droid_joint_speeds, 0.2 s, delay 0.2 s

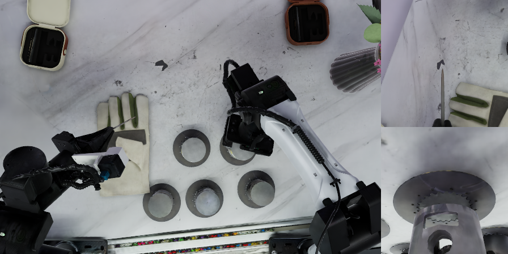R joints 26 119 89 -79 -14 37, 264 -129 55, -40 8 -92, -23 -97 2, 59. L joints -12 59 42 -19 24 57, 295 164 193, 61 -57 -54, -78 -33 -53, 2. Camera 274 12 865, 5 -2 -100, -1 -100 2

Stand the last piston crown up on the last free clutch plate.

[0.00, -0.02, -0.02, 0.01, 0.00, 0.00, 0.74, 0.00, 0.00, 0.00, 0.00, 0.00, 0.00, 1.00]
